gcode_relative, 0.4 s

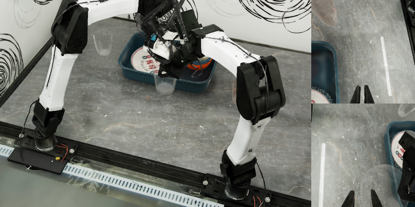R 229 -9 214, 17 59 -79, 99 -9 15, 21. L 309 -12 191, -16 -58 -80, -99 10 13, 6. Camera -765 -302 1089, 68 22 -70, 31 -95 0

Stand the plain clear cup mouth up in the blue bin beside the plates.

T1 G91 G1 X1.2 Y4.6 Z-6.3 A0.0 B0.5 C0.0 S21.5
T2 G91 G1 X0.0 Y0.0 Z0.0 A0.0 B0.0 C0.0 S1.5
